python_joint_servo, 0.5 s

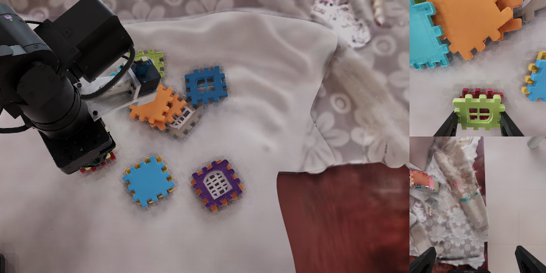R joints -12 76 98 -85 -7 -11, 270 -438 310, 45 2 -89, 1 -100 -2, 95. L joints -54 93 51 -47 -1 12, 156 191 29, 2 -1 -100, -91 -41 -2, 50. Camera -118 13 711, 36 4 -93, -11 -99 -9
right.servo_j([-0.213, 1.333, 1.705, -1.485, -0.121, -0.200])
right.gripper.move(0.095)
left.servo_j([-0.936, 1.623, 0.889, -0.818, -0.009, 0.204])
left.gripper.move(0.050)

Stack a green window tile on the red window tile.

left.servo_j([-0.937, 1.649, 0.887, -0.814, -0.009, 0.204])
left.gripper.move(0.040)
